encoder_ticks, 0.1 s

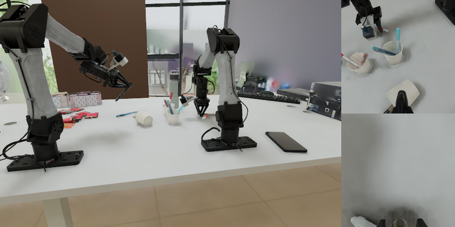R joints -1 109 72 -53 0 -87, 339 -318 20, 0 0 -100, 100 -8 0, 32. L joints -21 86 64 -39 56 72, 262 58 198, -4 -87 -49, -95 19 -26, 8. Camera -580 22 329, 94 -18 -31, -18 -98 0
2036,3291,2866,1450,2053,1057,32,1806,3026,2782,1608,2684,2869,8

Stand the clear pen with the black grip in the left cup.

2036,3291,2866,1450,2053,1057,31,1797,2994,2754,1667,2596,2749,0
